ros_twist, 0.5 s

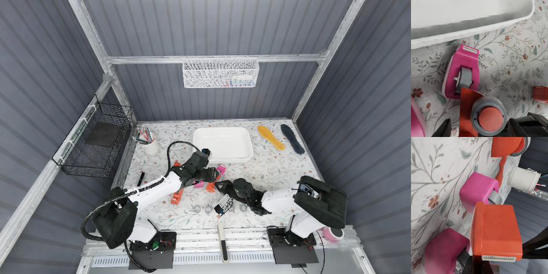R 228 10 78, 57 69 -46, 9 50 86, 9. L 265 33 128, 38 -56 -74, -39 -82 41, 53. Camera -121 66 886, 63 0 -77, -2 -100 -1

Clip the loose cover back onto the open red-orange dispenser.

right_twist: {linear: {x: 0.000, y: 0.000, z: 0.000}, angular: {x: 0.00, y: 0.00, z: 0.00}}
right_gripper: {position: 0.000}
left_twist: {linear: {x: 0.033, y: 0.117, z: 0.010}, angular: {x: 0.30, y: 0.17, z: -0.02}}
left_gripper: {position: 0.054}
